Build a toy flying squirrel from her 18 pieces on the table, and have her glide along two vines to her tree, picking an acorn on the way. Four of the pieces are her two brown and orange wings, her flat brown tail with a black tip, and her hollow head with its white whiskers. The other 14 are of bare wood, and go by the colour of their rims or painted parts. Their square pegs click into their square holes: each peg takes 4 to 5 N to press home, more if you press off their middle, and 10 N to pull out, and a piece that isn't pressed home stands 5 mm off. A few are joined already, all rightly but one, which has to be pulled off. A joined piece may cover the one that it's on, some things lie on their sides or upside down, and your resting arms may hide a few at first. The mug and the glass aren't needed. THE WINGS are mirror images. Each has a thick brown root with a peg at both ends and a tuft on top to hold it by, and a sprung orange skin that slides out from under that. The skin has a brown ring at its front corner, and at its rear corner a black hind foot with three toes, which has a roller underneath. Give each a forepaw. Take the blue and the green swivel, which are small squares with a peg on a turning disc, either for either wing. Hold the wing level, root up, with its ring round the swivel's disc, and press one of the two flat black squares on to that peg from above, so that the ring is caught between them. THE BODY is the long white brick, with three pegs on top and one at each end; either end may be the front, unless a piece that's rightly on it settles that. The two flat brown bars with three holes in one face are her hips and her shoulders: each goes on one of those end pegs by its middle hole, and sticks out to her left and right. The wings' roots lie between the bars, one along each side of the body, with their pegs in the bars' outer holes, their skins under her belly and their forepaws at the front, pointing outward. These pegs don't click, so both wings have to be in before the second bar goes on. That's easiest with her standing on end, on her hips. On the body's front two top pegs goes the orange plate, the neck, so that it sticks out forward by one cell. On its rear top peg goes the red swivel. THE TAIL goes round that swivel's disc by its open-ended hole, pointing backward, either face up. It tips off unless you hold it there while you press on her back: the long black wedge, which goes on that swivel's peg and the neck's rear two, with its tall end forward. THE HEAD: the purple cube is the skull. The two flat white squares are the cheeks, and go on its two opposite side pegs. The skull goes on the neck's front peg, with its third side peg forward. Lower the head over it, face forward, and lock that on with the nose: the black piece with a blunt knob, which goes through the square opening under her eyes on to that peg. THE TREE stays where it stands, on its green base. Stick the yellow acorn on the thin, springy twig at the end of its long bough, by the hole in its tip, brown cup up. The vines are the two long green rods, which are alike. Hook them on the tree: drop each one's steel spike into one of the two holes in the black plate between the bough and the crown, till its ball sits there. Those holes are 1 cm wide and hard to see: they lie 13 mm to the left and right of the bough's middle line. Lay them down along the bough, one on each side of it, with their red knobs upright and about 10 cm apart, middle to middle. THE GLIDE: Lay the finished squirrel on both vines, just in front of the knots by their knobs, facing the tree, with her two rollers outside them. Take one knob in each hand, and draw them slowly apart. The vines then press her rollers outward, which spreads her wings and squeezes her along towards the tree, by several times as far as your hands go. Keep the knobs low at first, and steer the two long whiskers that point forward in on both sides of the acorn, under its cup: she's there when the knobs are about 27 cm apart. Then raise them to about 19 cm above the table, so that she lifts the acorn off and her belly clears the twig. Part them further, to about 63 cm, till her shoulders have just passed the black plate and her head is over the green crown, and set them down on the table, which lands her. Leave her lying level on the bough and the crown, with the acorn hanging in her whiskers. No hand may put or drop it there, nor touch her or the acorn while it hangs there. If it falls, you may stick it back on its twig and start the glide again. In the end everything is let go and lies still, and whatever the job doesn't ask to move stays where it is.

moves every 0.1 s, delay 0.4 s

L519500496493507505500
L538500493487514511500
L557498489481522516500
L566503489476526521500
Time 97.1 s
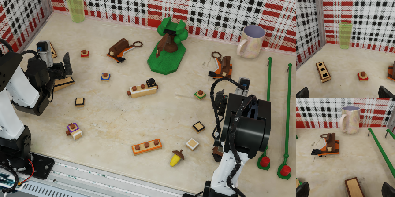C550 R577713437527523593596501472094 L417704476501508600600494499095

L568519485470527526500
L567530481466528529500
L564533477465528531500
L562529476467528530500
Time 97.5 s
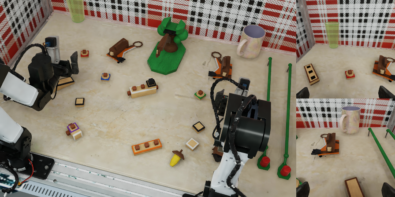C550 R577713437527523593596501472094 L429699474514515598599499486095

L561528475468529530500
L559527472468529530500
L557524471469529529500
L556520469469530528500
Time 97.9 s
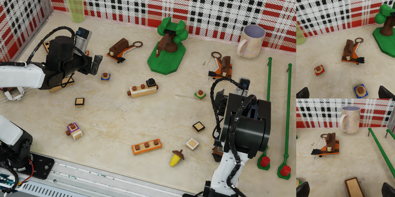C550 R577713437527523593596501472094 L453699471535544583589512456095

L554518468469530528500
L552517466469530529500
L542519465472527527500
L531521464474525525500
